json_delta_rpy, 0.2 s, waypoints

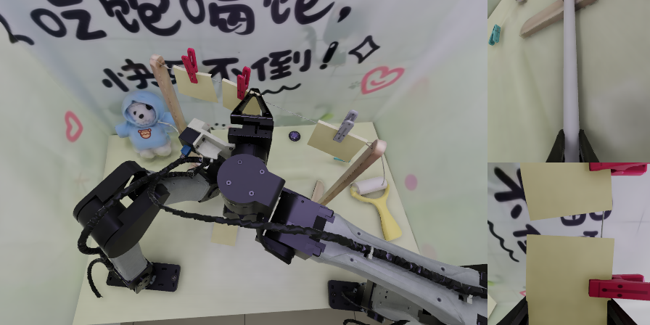R 301 35 421, 100 -1 -1, 1 0 100, 68. L 284 -2 21, 10 -75 -65, -84 29 -47, 14. Camera 46 29 754, 41 4 -91, 9 -100 0

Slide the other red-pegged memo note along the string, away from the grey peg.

{"right": {"position": {"x": -7.2, "y": 25.2, "z": -18.6}, "rotation": {"roll": -3.6, "pitch": 1.4, "yaw": 7.1}, "grip": 0.61}, "left": {"position": {"x": -1.1, "y": 1.8, "z": -5.9}, "rotation": {"roll": 0.8, "pitch": 1.1, "yaw": 1.0}, "grip": 0.00}}
